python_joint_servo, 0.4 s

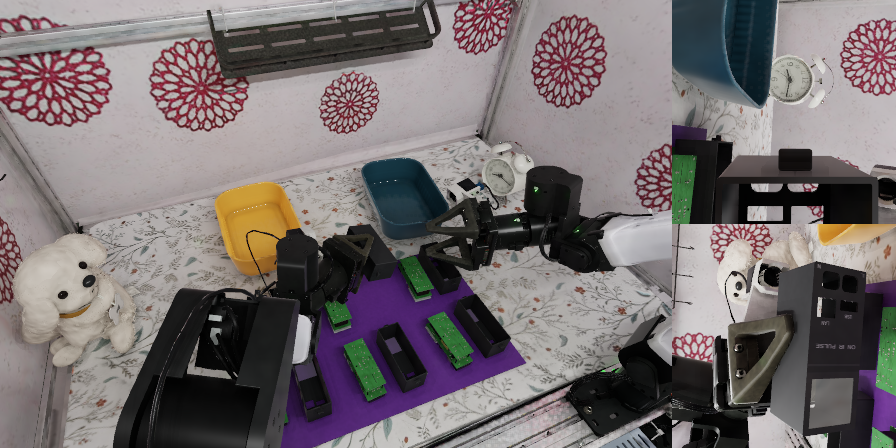R joints 20 76 28 34 -49 72, 282 -72 180, 36 92 -18, 7 -21 -98, 68. L joints -29 94 35 48 31 -79, 335 28 143, 49 -85 -19, 3 -21 98, 41. Camera -80 239 651, 67 -25 -69, -36 -93 0
right.servo_j([0.341, 1.324, 0.497, 0.593, -0.853, 1.256])
right.gripper.move(0.068)
left.servo_j([-0.502, 1.643, 0.617, 0.832, 0.540, -1.378])
left.gripper.move(0.041)

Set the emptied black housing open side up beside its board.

right.servo_j([0.490, 1.018, 0.994, -0.545, -0.307, 0.764])
left.servo_j([-0.621, 1.526, 0.963, -0.215, 0.182, -0.918])
left.gripper.move(0.000)
